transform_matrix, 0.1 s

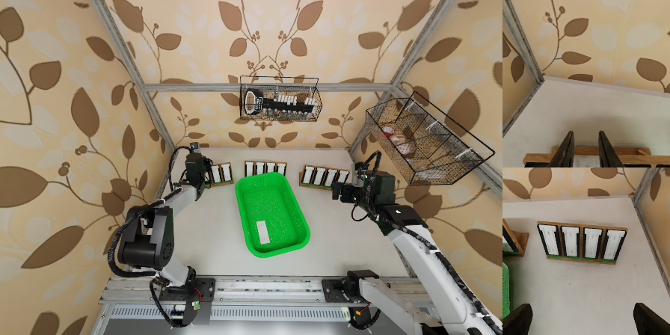R 318 -305 228, 78 -7 -63, -8 -100 1, 94. L 503 317 194, 93 21 -31, 21 -98 -1, 24. Camera -47 61 792, 63 1 -77, 1 -100 -1
right matrix: 0.626 -0.081 0.776 0.318 -0.047 -0.997 -0.067 -0.305 0.778 0.005 -0.628 0.228; gripper: 0.094
left matrix: 0.306 0.214 0.928 0.503 0.060 -0.977 0.206 0.317 0.950 -0.008 -0.312 0.194; gripper: 0.024

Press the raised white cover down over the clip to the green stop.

right matrix: 0.626 -0.082 0.776 0.318 -0.047 -0.997 -0.067 -0.306 0.778 0.005 -0.628 0.228
left matrix: 0.312 0.211 0.926 0.510 0.062 -0.977 0.202 0.318 0.948 -0.006 -0.318 0.163; gripper: 0.023
